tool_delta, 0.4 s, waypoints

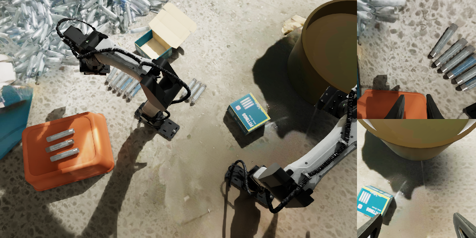R 482 675 267, 30 87 40, 82 -2 -57, 94. L -323 818 478, -32 93 19, 95 30 12, 30. Camera 983, 0 95 33, 100 0 0

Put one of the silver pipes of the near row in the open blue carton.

R500500500 L549548571481498555499
